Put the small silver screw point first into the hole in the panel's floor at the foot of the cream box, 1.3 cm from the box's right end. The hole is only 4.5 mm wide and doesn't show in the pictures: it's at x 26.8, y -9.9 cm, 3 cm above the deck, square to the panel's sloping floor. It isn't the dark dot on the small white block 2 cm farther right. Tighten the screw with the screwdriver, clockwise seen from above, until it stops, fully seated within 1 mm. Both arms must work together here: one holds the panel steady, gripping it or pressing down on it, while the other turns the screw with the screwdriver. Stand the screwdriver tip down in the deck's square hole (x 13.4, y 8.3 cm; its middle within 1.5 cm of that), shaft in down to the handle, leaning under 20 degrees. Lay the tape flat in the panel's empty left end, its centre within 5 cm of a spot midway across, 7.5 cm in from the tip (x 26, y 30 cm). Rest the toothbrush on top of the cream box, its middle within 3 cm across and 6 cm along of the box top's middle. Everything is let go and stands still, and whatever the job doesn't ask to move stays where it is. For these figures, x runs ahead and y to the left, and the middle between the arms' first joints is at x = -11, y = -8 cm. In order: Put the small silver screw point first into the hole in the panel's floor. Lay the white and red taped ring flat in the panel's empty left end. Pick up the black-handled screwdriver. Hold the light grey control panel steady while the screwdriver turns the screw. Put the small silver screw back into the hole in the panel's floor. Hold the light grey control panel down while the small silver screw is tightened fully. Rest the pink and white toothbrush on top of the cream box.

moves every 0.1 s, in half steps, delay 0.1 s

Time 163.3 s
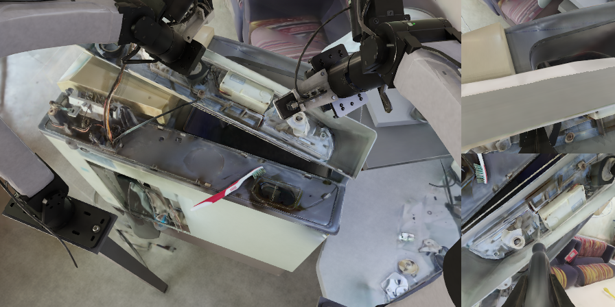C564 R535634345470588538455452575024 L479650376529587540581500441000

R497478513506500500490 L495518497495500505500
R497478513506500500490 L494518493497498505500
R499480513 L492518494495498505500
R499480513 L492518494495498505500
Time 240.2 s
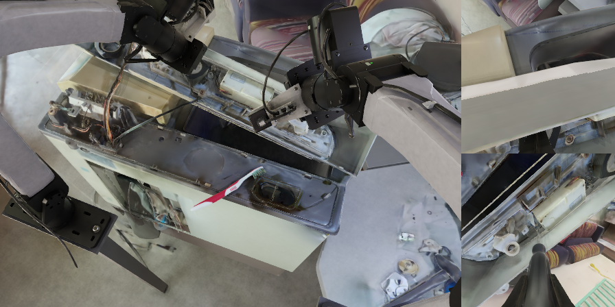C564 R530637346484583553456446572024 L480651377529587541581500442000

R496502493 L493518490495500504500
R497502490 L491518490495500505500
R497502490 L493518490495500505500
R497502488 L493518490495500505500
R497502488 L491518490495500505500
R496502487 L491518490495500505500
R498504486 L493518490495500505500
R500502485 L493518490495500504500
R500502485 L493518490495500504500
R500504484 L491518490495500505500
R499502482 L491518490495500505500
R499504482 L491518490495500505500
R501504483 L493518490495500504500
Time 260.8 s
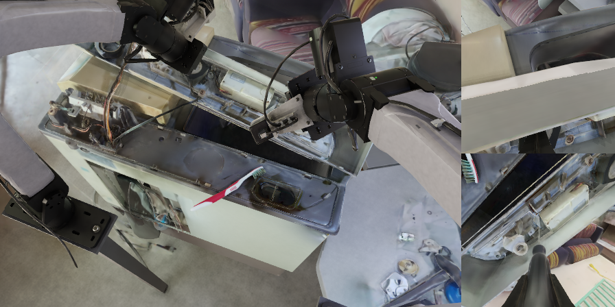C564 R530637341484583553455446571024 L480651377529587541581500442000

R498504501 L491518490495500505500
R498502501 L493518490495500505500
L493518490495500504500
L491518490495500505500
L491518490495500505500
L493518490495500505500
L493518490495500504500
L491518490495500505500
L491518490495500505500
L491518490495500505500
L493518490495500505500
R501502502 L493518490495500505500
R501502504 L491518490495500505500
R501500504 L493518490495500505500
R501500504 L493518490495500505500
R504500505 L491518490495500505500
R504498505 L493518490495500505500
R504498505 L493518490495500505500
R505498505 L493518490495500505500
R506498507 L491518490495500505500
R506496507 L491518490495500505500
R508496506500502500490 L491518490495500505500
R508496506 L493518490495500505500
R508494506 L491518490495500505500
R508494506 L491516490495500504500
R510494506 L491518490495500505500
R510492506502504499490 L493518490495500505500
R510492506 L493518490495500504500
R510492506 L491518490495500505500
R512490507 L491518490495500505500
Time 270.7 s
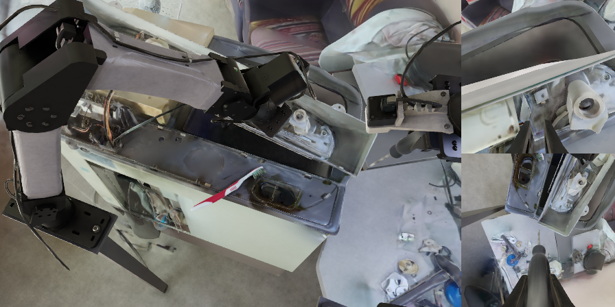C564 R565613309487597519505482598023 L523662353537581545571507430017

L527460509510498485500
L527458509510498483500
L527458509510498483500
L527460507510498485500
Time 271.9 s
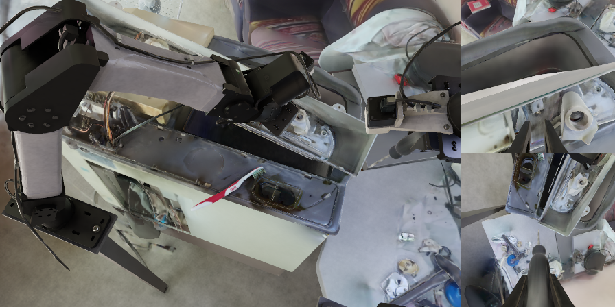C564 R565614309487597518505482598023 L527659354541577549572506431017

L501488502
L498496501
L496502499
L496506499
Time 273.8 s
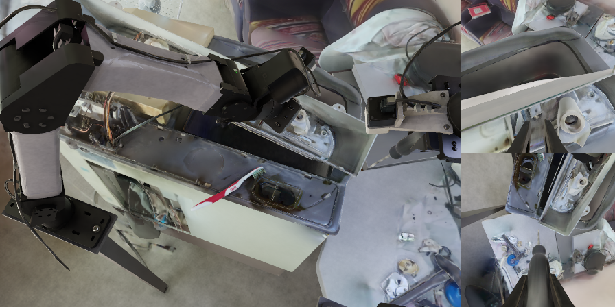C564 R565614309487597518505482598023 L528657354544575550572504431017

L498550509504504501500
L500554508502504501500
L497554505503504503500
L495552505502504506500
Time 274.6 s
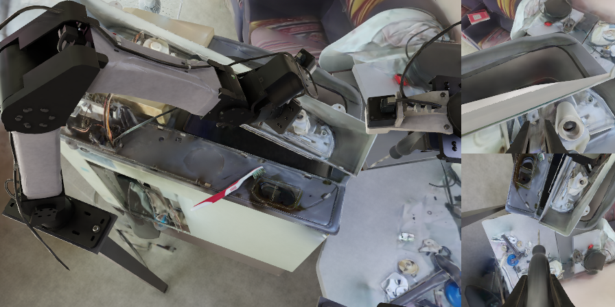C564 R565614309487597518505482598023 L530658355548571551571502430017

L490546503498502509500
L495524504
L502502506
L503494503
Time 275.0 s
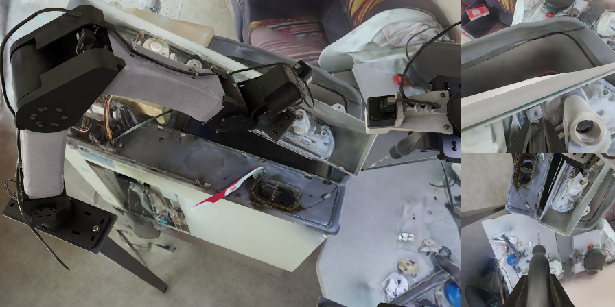C564 R565614309487597518505482598023 L528665355545574550570505429017

L502496501
L501498498
L501498498
hold
L502500499
L504500501
L505500503
L507502504
L505504505
L507506502
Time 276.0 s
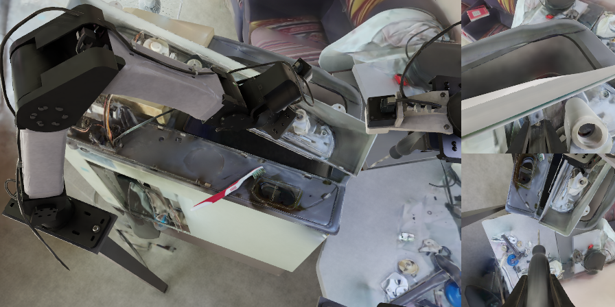C564 R565614309487597518505482598023 L528664355546573551570505429017

L507506502
L507506502
L507508502
L504510501
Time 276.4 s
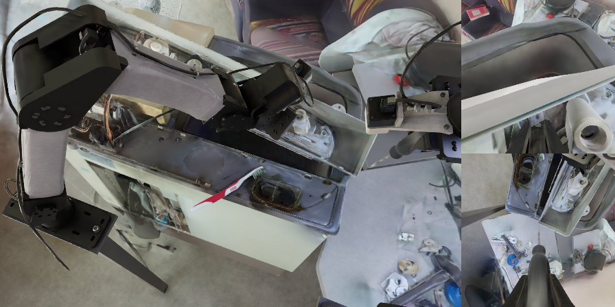C564 R565614309487597518505482598023 L528665356545573550571505429017

L504512501
L502512501
L500516500
L498516501
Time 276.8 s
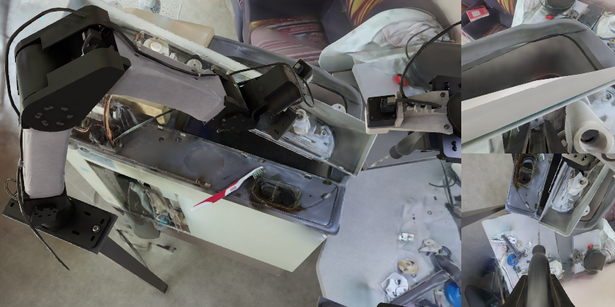C564 R565614309487597518505482598023 L529666356546573551571505429017

L498516499
L497516497
L495516497
L495516497
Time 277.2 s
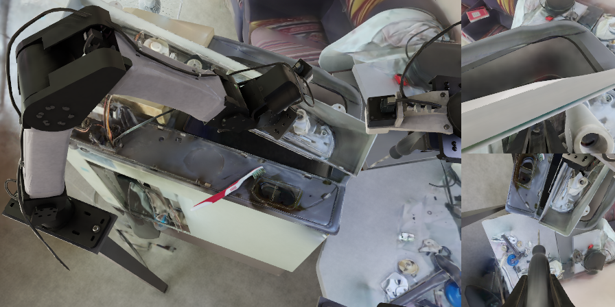C564 R565614309487597518505482598023 L529666356547572551571504429017

L495516497
L495516497
L495514495
L494514493
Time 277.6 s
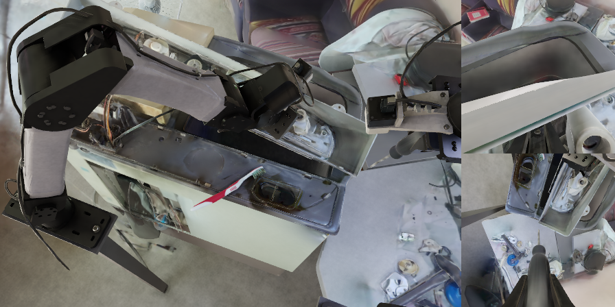C564 R565614309487597518505482598023 L529666357547572551571504430017

L494514493
L496512493
L496512493
L494512493
L495512495
L493510496
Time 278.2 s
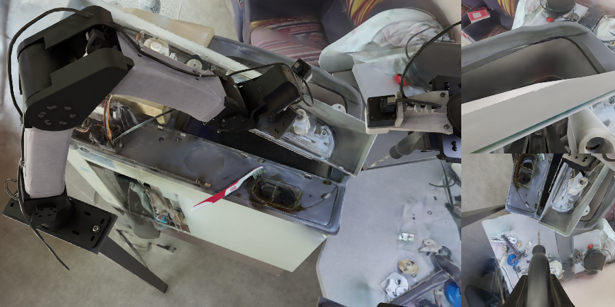C564 R565614309487597518505482598023 L529666357547572552571504430017

L495510495
L495508495
L495508495
L495508495
L495508495
L495506495
L495506495
L495506495
L495506497
L497506497
L497504497
L497504497
L497504497
L497504497
L497504497
L497504497
L497504497
L497504497
L497504497
L498504494
L498504492
L497504490
L497504488
L497504488
L498504486
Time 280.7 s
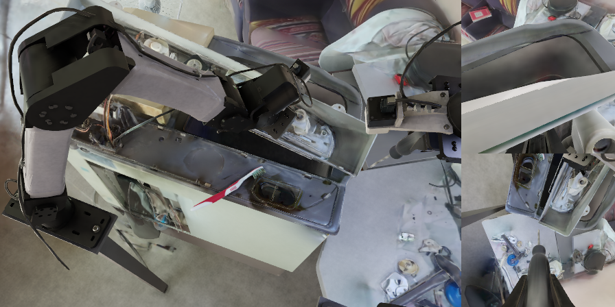C564 R565614309487597518505482598023 L528667357546572552572505430017

L498504486
L498504486
L498504486
L498502486
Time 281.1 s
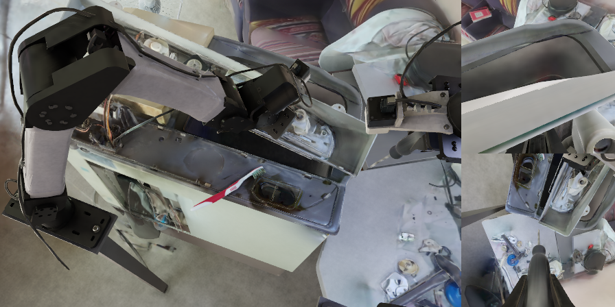C564 R565614309487597518505482598023 L528667357546572552572505431017

L498502486
L500502485
L498502486
L498502486
L498502486
L500502485
L498504486
L498504486
L498504486
L500498485
L501494487
L501488487
L498484486497502503500
L496478485493502506500
L493472483491504511500
L491470482489504513500
L493464483489504511500
L494464487490502507500
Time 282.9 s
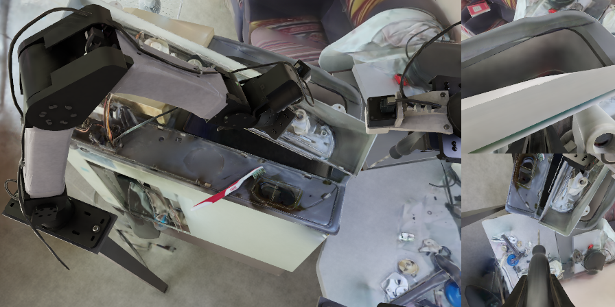C564 R565614309487597518505482598023 L527667356542576550571507430017

L497464490493502504500
L501468496
L504470501
L507472504
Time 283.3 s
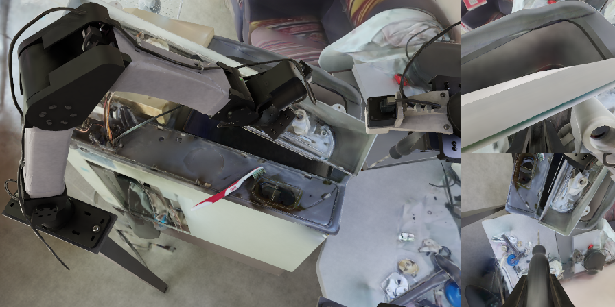C564 R565614309487597518505482598023 L526667355539579547569508429017

L508476506
L510476506
L510474506
L510476506
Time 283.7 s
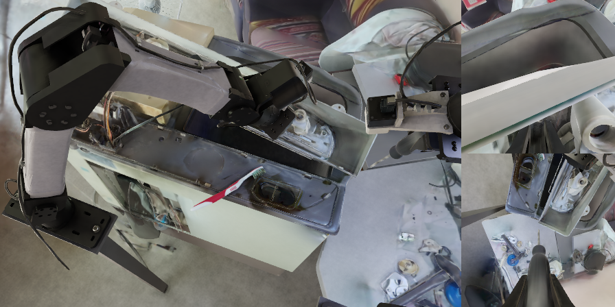C564 R565614309487597518505482598023 L526667355539579546569508428017

L510474506
L510474506
L510476506
L510476507500498494500
L512476507502498493500
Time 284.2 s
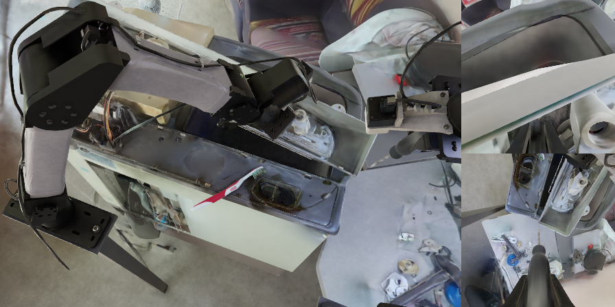C564 R565614309487597518505482598023 L526667355538581545569508428017

L514476506504498491500
L515478508504498491500
L513478509504498491500
L513480509504498493500
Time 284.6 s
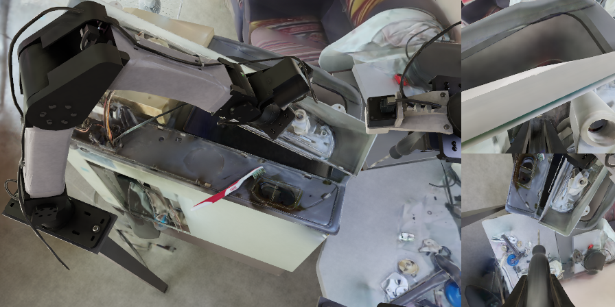C564 R565614309487597518505482598023 L526667354537582544568508427017

L514480506504498493500
L512480507504498493500
L513480509504498493500
L511482509504498493500
L510482507504498493500
L510484506504498493500
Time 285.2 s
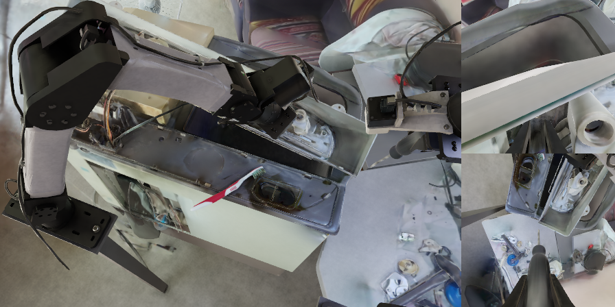C564 R565614309487597518505482598023 L526666354538582543568507427017

L508486506505498495500
L508486506505500495500
L506486507505500495500
L504488507
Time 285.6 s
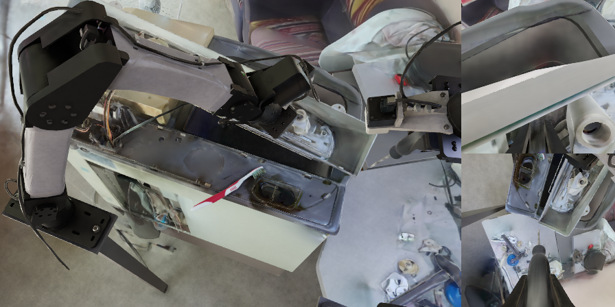C564 R565614309487597518505482598023 L527666354539581544569506428017

L501490504
L499496502
L496502501
L494506502
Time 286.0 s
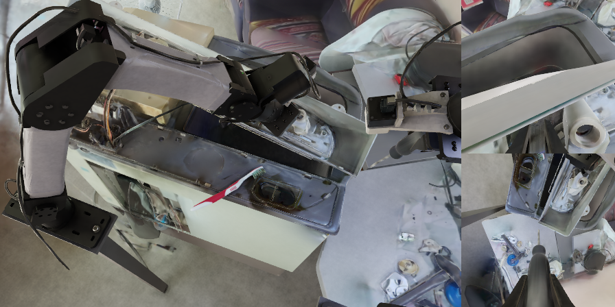C564 R565614309487597518505482598023 L528664355541579545569505428017

L494506502
L494506500
L494506500
L494506500
L494506500
L496506499
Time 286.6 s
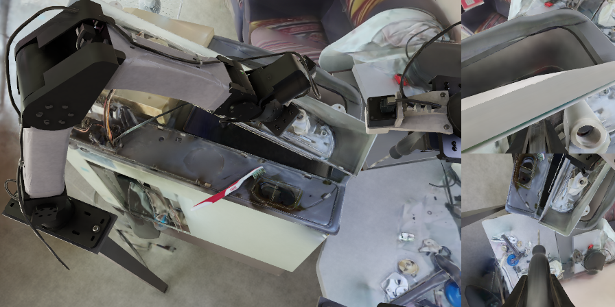C564 R565614309487597518505482598023 L528664355541579545569505428017

L495506497
L496508499
L498508501
L499508502
L501508504
L502510506
L502512506
L502514506
L502516506
L502520506
L500522506
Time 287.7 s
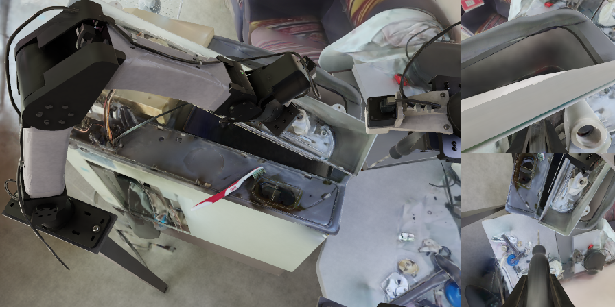C564 R565614309487597518505482598023 L528664355541579545568506427017

L497526505
L495530505
L495534504
L495534504497498505500
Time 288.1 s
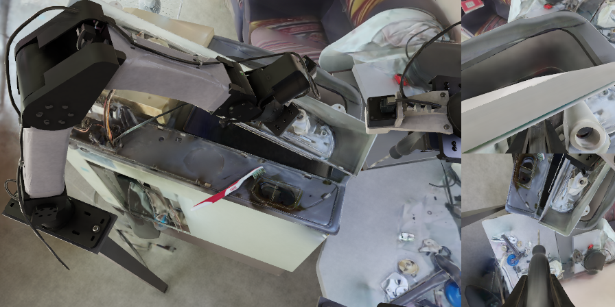C564 R565614309487597518505482598023 L528664355542578546568506427017

L495536505497498505500
L495538504497498505500
L493538504497498505500
L493540504495498505500
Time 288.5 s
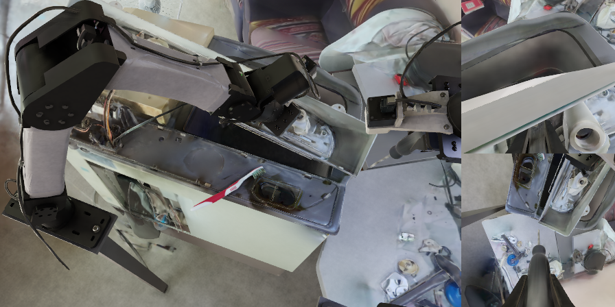C564 R565614309487597518505482598023 L529664355543578546568505427017

L493538504496498507500
L493536504496498507500
L493536504496498507500
L493536504496498507500
L495534504495498505500
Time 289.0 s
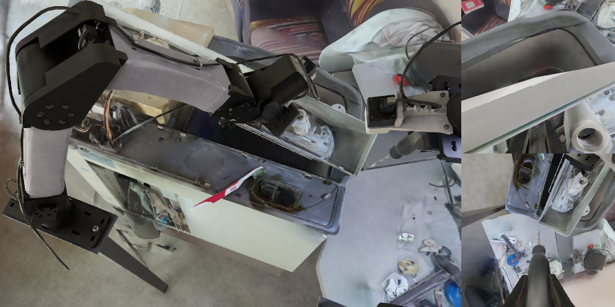C564 R565614309487597518505482598023 L528665355542578546569506427017

L497524503
L501512498
L501510496
L499510496
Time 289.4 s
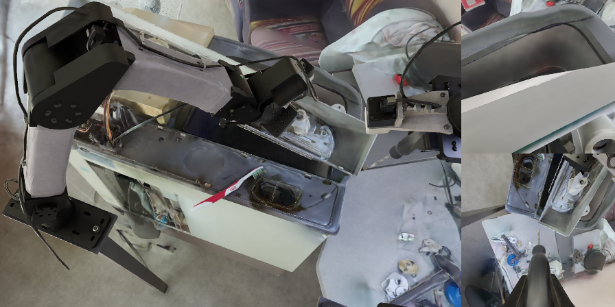C564 R565614309487597518505482598023 L528667357541579546569506428017

L499510496
L498510494
L498510494
L496510495
L496510495
L496510495
L496508495
L496508495499500502495
L496508495499500502495
L495508495
L496508493
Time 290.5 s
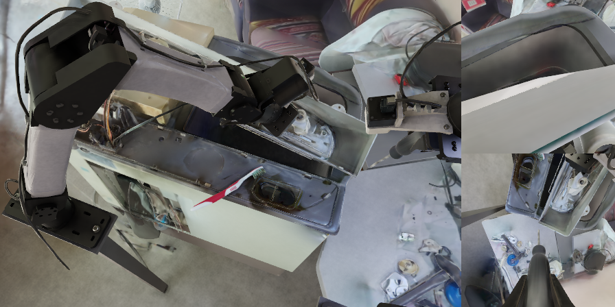C564 R565614309487597518505482598023 L528667357541578547570507428013

L496508493
L496508493
L496508495497502503495
L495508495497502503495
L496508495497502503495
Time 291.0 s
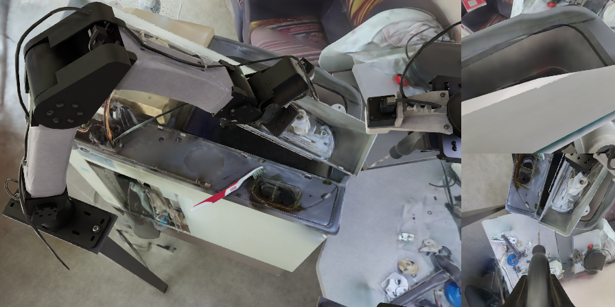C564 R565614309487597518505482598023 L528667357541578547570507429010

L496508493497502503495
L496508493497502503495
L496508493497502503495
L496506495499502502507
L498506494
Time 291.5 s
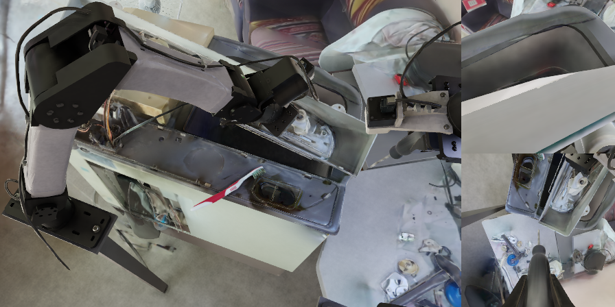C564 R565614309487597518505482598023 L528667357541578547570507429007

L497506497
L497506497
L497506497
L497506497
L497506497
L497506497
L497506497
L497506497
L497506497
L497506497
L495506497
L498498499
L498492499
L496486495
L496480493
L495474491
L493468491
L490464488
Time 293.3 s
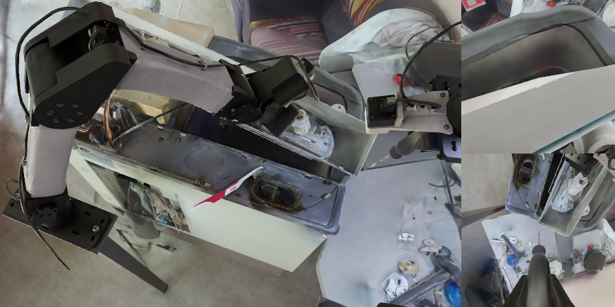C564 R565614309487597518505482598023 L528667357541579546569506428007

L488458487
L485454485
L482448482
L482444480
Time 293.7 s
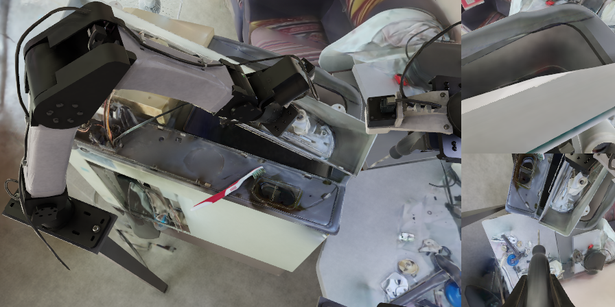C564 R565614309487597518505482598023 L528667356541579545569505428007

L479440483
L485440490
L489442497507496496500
L492442502509496493500
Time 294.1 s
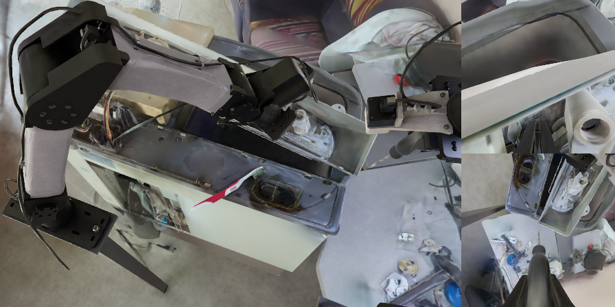C564 R565614309487597518505482598023 L526667353539582542568505427007

L494442502509496493500
L494442502509498493500
L495442504510498493500
L499444504510498493500
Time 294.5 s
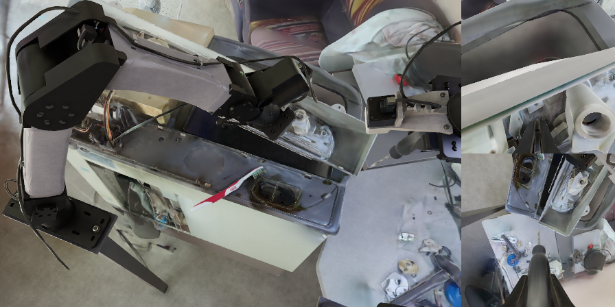C564 R565614309487597518505482598023 L525667352537583541568506427007

L509448510511498489500
L516454514511498489500
L516466514509498489500
L514478513508498492500
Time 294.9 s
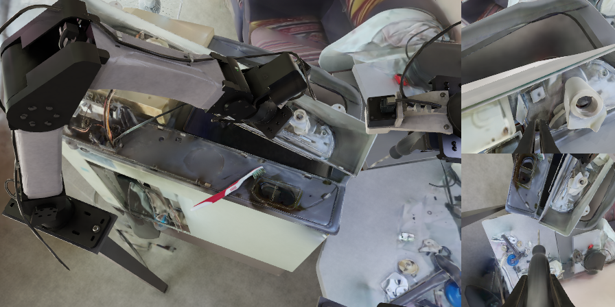C564 R565614309487597518505482598023 L524662352537583542568506427007

L515484510506498492500
L515486508504500493500
L514488506502500493500
L511490503502500493500
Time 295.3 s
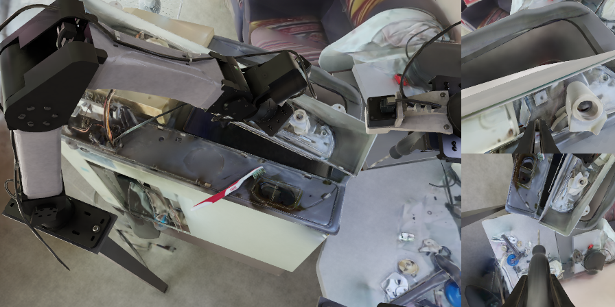C564 R565614309487597518505482598023 L524661353538581545569507428007

L509492502
L507494502
hold
hold
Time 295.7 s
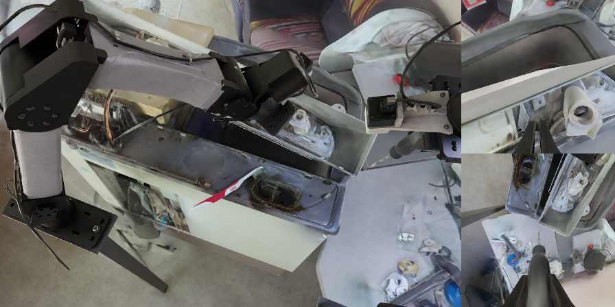C564 R565614309487597518505482598023 L525660353540580545569506428007

hold
L496482493
L492464488
L479448479498510501500
L467442470497520505500
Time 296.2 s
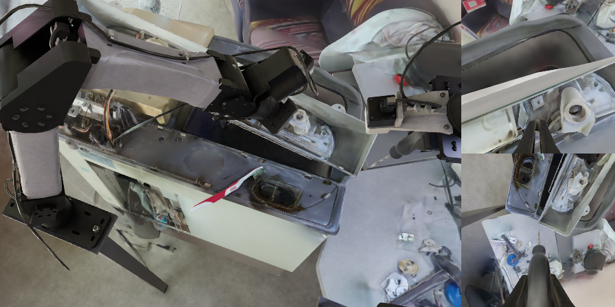C564 R565614309487597518505482598023 L526657353542578546569505428007

L456456461496532507500
L447480453493544512500
L442512448491552519500
L446528447491556519500
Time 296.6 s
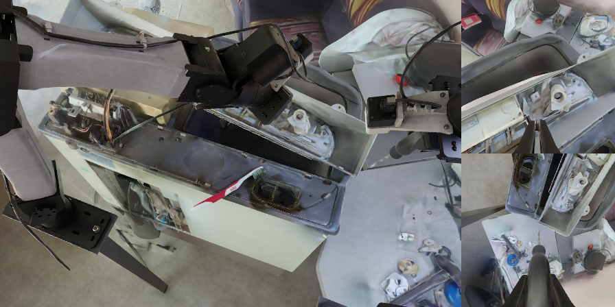C564 R565614309487597518505482598023 L523643348552574542560504420007

L449532452490556517500
L453532453490556515500
L459530451491556513500
L461532449491558513500
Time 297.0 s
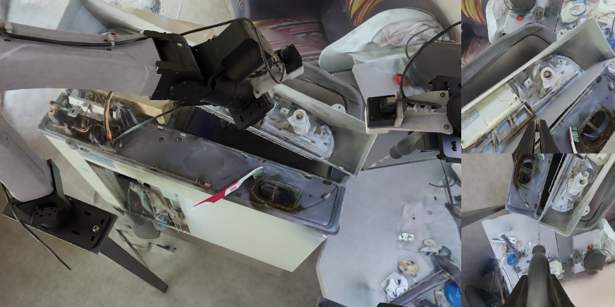C564 R565614309487597518505482598023 L517642343557576530539506408007

L458534447491558513500
L459532449489558511500
L458532447489558511500
L458532445489560511500
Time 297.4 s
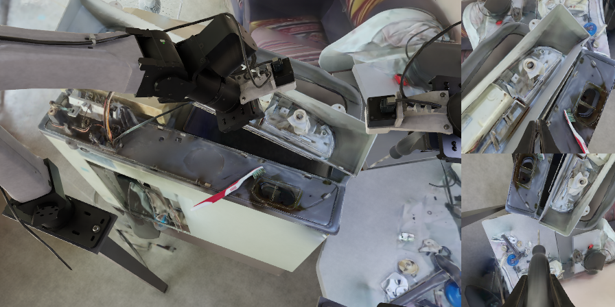C564 R565614309487597518505482598023 L513642338561577516516507402007

L455536442488560510500
L452538441488560510500
L450542441486560510500
L453542443486560510500
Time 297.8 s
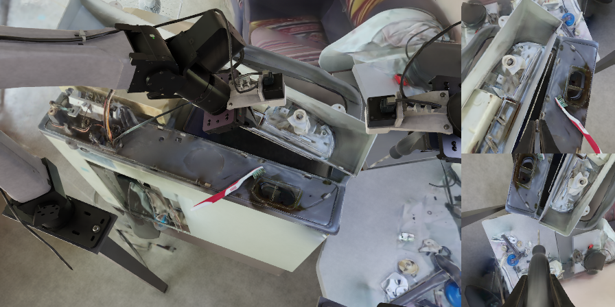C564 R565614309487597518505482598023 L510643334562578501492508401007

L451546443486560508500
L451554443484560511500
L449564444482560511500
L449572444482558511500
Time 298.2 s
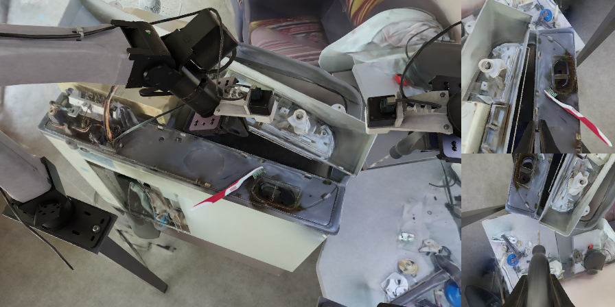C564 R565614309487597518505482598023 L506645330560579487467510406007

L447582444479558514500
L444584443479558514500
L443588443477556515500
L444586443477554513500
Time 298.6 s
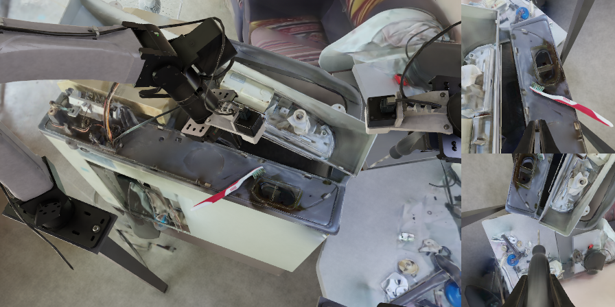C564 R565614309487597518505482598023 L503652326554580474445510417007

L450572450477542513500
L455568457476530511500
L460564461476518511500
L463566465474512511500
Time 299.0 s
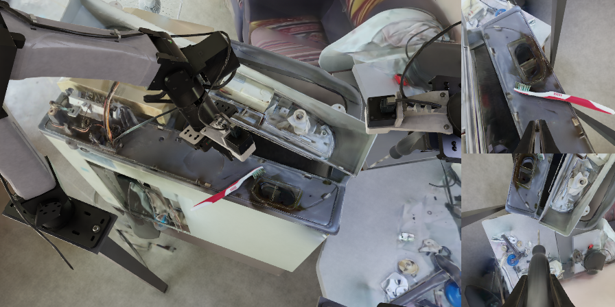C564 R565614309487597518505482598023 L500659324547581465430510429007

L468558467476508511500
L475550472477506508500
L476544475477504507500
L476546475477504508500
